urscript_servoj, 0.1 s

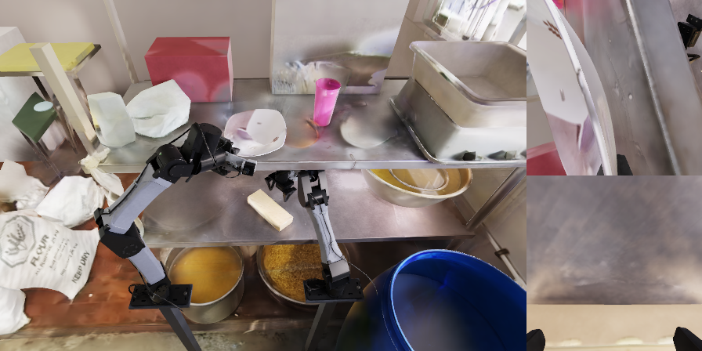R joints 18 142 132 -83 -7 68, 434 -141 63, -10 10 -99, -77 -64 1, 92. L joints -60 86 121 -62 -22 79, 244 20 478, 75 -51 -42, -34 25 -91, 5. Camera -429 -40 1036, 71 -2 -70, -3 -100 0
servoj([0.3218, 2.4757, 2.2959, -1.4437, -0.1203, 1.1855]) # right
rq_move(0) # right
servoj([-1.0445, 1.4948, 2.1154, -1.0895, -0.3905, 1.3747]) # left
rq_move(242) # left

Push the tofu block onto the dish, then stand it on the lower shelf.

servoj([0.3218, 2.4757, 2.2959, -1.4427, -0.1203, 1.1855]) # right
servoj([-1.0403, 1.4993, 2.1230, -1.0782, -0.3761, 1.3775]) # left
rq_move(255) # left
